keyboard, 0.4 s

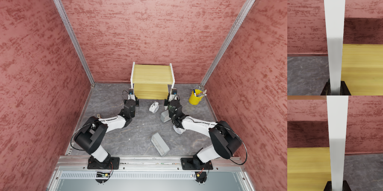R 214 654 554, 6 8 100, 100 -1 -6, 12. L -67 674 561, 2 10 99, 100 -1 -1, 11. Camera 881, 2 77 64, 100 -2 0

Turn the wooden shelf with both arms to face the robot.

R> a1 x12 L> x11
